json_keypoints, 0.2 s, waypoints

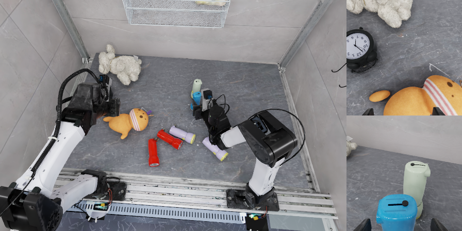R 408 -86 100, 92 35 -18, 35 -94 0, 61. L 306 280 186, 69 -4 -72, -6 -100 -1, 61. Camera -113 8 840, 50 3 -87, 6 -100 1
{"right": {"points": [297.4, -127.7, 121.8, 393.4, -47.9, 100.3, 422.2, -123.9, 100.5]}, "left": {"points": [223.1, 283.8, 272.0, 303.9, 239.1, 185.3, 308.5, 319.9, 185.8]}}

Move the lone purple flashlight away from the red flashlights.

{"right": {"points": [263.5, -139.8, 138.4, 359.5, -59.7, 116.7, 388.5, -136.8, 117.1]}, "left": {"points": [222.5, 282.5, 272.2, 301.1, 232.5, 186.1, 309.7, 314.1, 185.7]}}
